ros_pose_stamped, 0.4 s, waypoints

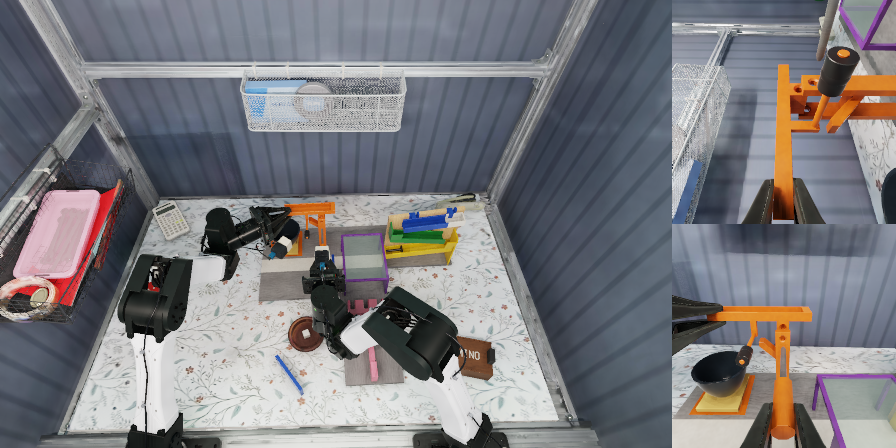R 412 -14 148, 100 3 -1, 3 -100 0, 13. L 535 83 177, 54 -84 1, 1 0 -100, 12. Camera -113 -45 925, 63 0 -78, -2 -100 -1
right_pose: {position: {x: 0.4117, y: -0.0143, z: 0.1480}, orientation: {x: -0.710, y: -0.011, z: -0.704, w: 0.009}}
right_gripper: {position: 0.0133}
left_pose: {position: {x: 0.5346, y: 0.0831, z: 0.1770}, orientation: {x: -0.196, y: 0.676, z: -0.681, w: 0.202}}
left_gripper: {position: 0.0119}

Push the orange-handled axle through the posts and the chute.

right_pose: {position: {x: 0.4117, y: -0.0142, z: 0.1481}, orientation: {x: -0.710, y: -0.011, z: -0.704, w: 0.009}}
right_gripper: {position: 0.0000}
left_pose: {position: {x: 0.5346, y: 0.0839, z: 0.1646}, orientation: {x: -0.195, y: 0.676, z: -0.681, w: 0.204}}
left_gripper: {position: 0.0000}
